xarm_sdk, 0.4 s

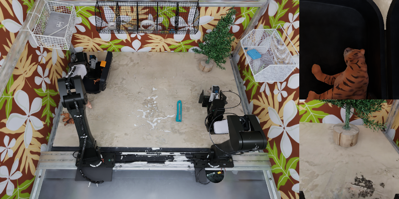R 355 -325 112, 96 -18 -22, -16 -98 10, 91. L 542 359 27, 47 -23 -85, -10 -97 21, 34. Camera -170 25 980, 48 0 -88, 0 -100 0
right.set_servo_cartesian([355.3, -325.0, 111.6, 154.9, -75.9, 15.4])
right.set_gripper_position(850)
left.set_servo_cartesian([542.1, 359.4, 27.4, 166.3, -28.9, 0.7])
left.set_gripper_position(316)

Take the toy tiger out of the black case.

right.set_servo_cartesian([355.3, -325.1, 111.8, 154.9, -75.9, 15.4])
left.set_servo_cartesian([505.1, 377.6, 84.5, 165.7, -38.2, 0.5])
left.set_gripper_position(132)
